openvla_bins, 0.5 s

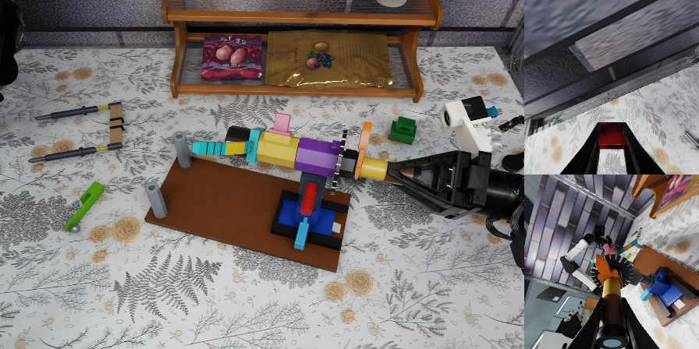R 168 -1 519, -96 -21 17, 12 24 96, 24. L -474 -80 606, -80 28 53, 29 -59 75, 30. Camera 590, 1 -59 -81

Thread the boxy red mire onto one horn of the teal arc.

128 129 128 128 129 129 0 162 120 116 99 179 170 0
